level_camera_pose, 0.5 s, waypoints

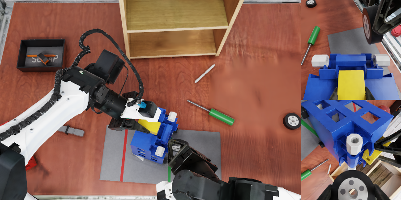R 74 686 148, -35 60 72, -69 -69 24, 52. L -5 709 215, 74 62 -27, -34 0 -94, 30. Camera 855, 0 93 37, 100 0 0
R518672287465560572431431524052 L499677304574562473466500406030

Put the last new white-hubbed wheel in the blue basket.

R518672288464559572433430524011 L499677304574562473466500406000
